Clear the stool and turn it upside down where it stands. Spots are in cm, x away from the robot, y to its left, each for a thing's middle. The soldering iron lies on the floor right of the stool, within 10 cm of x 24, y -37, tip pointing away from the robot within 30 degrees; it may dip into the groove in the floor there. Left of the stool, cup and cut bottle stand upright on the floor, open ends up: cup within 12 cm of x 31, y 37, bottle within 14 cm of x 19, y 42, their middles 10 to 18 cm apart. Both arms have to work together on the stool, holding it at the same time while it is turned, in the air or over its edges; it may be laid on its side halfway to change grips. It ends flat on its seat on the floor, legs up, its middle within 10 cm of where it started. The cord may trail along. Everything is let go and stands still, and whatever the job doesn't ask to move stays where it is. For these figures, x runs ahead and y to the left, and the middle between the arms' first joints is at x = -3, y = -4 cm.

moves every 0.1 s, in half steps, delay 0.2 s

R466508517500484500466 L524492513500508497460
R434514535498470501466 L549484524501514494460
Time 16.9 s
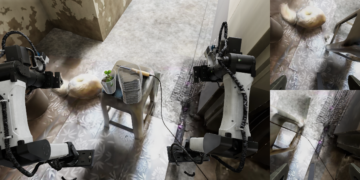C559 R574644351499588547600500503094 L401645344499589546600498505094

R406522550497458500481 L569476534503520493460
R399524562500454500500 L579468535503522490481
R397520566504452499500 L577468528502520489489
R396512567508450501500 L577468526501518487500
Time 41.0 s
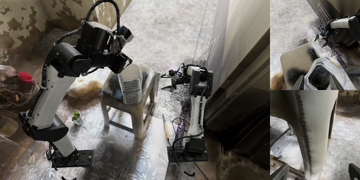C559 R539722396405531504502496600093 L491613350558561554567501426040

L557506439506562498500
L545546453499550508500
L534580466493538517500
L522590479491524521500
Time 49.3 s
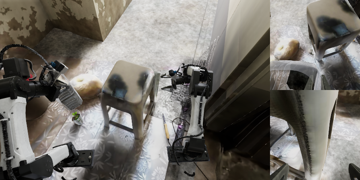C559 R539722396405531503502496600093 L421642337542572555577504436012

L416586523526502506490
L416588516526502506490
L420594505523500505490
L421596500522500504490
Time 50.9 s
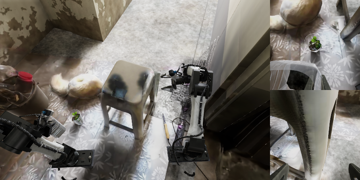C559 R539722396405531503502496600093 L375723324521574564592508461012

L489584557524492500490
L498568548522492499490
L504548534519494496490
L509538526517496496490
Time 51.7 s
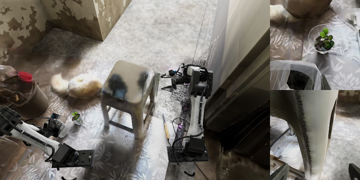C559 R539722396405531503502496600093 L370749331514571569594512469012

L535520487494496482490
L536516489497498482490
L537512493499498481490
L537512493502500482490
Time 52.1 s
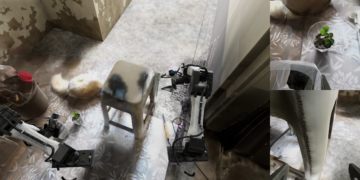C559 R539722396405531503502496600093 L370750330513573567595510470012

L538510495502500482490
L538510495502500482490
L538510495502500482490
L538510495502500482490
L531508495502500482540
L522508496502500482540
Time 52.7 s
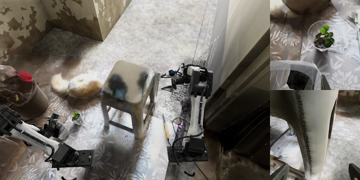C559 R539722396405531503502496600093 L370751330513574566595510471012

L517506496500500483540
L524512485496500481540
L538494478491500477539
L544472476490498475521
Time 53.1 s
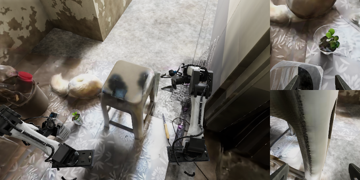C559 R539722396405531503502496600093 L367749333511571570594514470064

L549432475490498475500
L549404475490498475500
L593424485496506464500
L636462494502516452500
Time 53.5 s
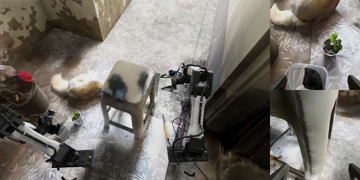C559 R539722396405531503502496600093 L364739335509570571593519470093

L669502499506524439500
L678512505509528437500
L663504511514528441500
L651504512515526442500
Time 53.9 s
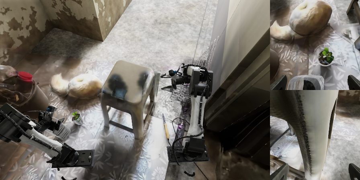C559 R539722396405531503502496600093 L375729338521563575591516461093

L641502512515528445500
L631498512516528450500
L623492510517528451500
L620490505515530452500
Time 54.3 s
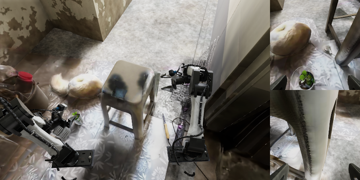C559 R539722396405531503502496600093 L395727344545548576584507446093

L614488502511532453500
L606484500510534456500
L601484497507536458500
L596484493505536459500
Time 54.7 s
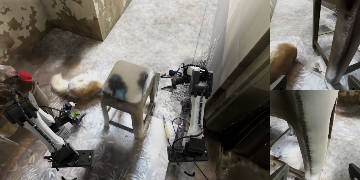C559 R539722396405531503502496600093 L411725349564530571573505432093

L580484492502534464500
L566486492501532470500
L546488492497524475500
L540496486490520480500
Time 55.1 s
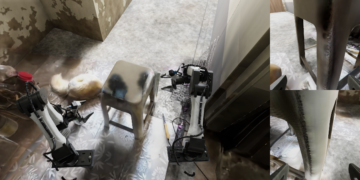C559 R539722396405531503502496600093 L424722351580514558558504419093

L528506480483512483500
L518510480480506485500
L510516480478502486500
L510520480476500487500
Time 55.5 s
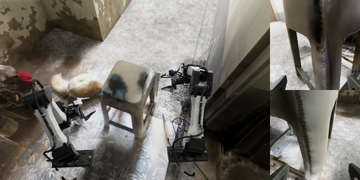C559 R539722396405531503502496600093 L429718353586506550550508414093

L510524480476500487500
L510526480475500489500
L509526479473500487500
L509526479473500487500
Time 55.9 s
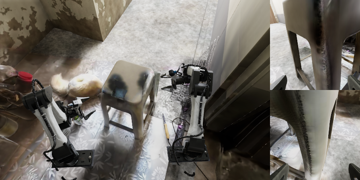C559 R539722396405531503502496600093 L429717353587505550549509413093

L509526479473500487500
L509526479473498487500
L509526479472498488500
L509528479472498488500
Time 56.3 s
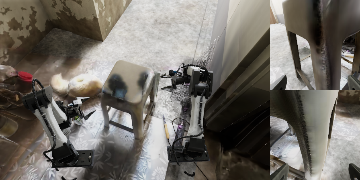C559 R539722396405531503502496600093 L429717353587505549549509413093

L509528479472498488500
L509526479473498490500
L509526479473498490500
L510526480475498489500
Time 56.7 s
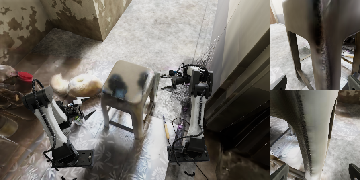C559 R539722396405531503502496600093 L429717353587505549549509413094

L509524481475498489500
L509524481476498490500
L510526480475498489500
L509526479475498489500
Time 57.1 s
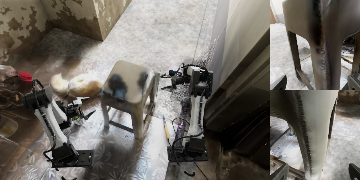C559 R539722396405531503502496600093 L429717353587505549549509413094

L509526479473498490500
L509528479472498488500
L509528479472498488500
L510526480475498489500
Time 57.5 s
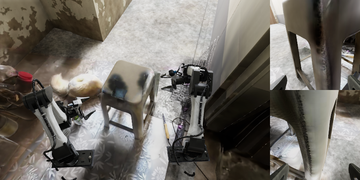C559 R539722396405531503502496600093 L429717353587505549549509413094

L510526480475498489500
R467504499500496510500 L542532490473508493500
R433510496501492519500 L576540500471518494500
R415512495500488524500 L592544508468518496500
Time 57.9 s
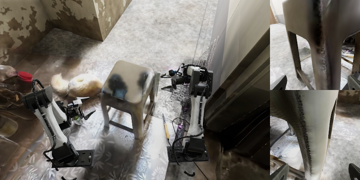C559 R539722396405531503502496600093 L429717353587505549548509413094

R410508498503490528500 L584550511463508500500
R430498506506494525500 L561548510462496502500
R448490510506498523500 L545546512465490503500
R460490514507500520500 L535546512468488503500
